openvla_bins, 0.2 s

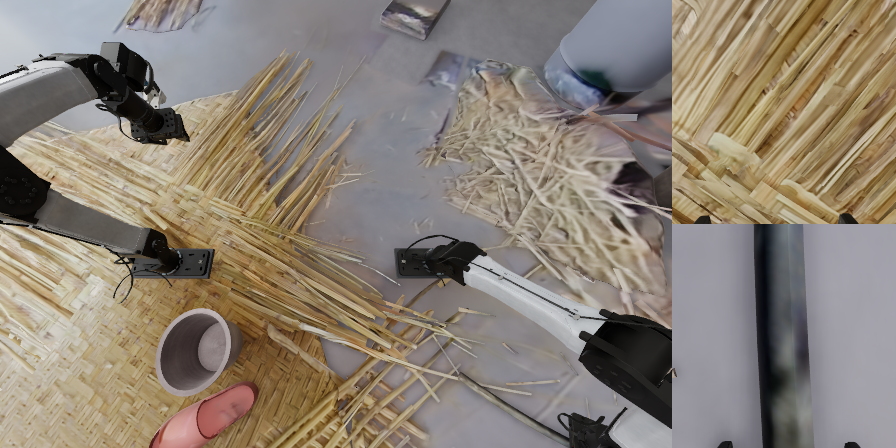R 599 550 567, 33 67 67, -46 73 -50, 50. L -455 -239 652, -6 12 99, 98 -19 8, 59. Camera 746, 0 -36 -93

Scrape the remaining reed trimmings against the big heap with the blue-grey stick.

128 128 128 128 127 129 26 128 128 128 128 128 128 161
